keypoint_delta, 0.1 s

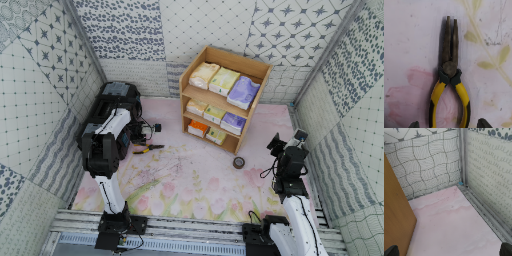R 390 703 430, 39 23 89, 90 9 -42, 91. L -242 875 536, 17 98 3, 12 1 -99, 52. Camera 959, 0 82 57, 100 0 0

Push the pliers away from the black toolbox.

L501501499503500498503501498
